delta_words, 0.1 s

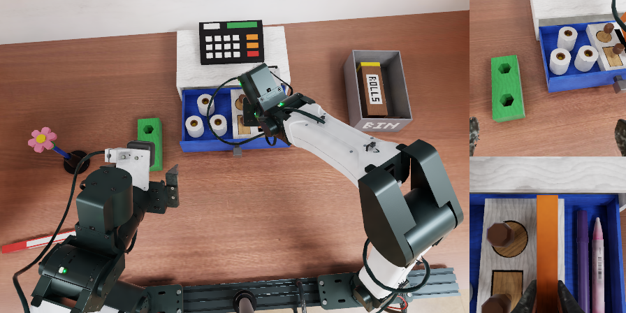R 65 691 367, -5 83 55, 100 2 6, 12. L -160 569 173, 11 62 78, 99 -3 -12, 89. Camera 786, 0 95 32, 100 0 0

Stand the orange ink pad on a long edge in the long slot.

R right 1 down 1 tipaway 0 close 12 L left 6 down 5 away 3 tipnear 1 ccw 2 tipleft 2 open 1
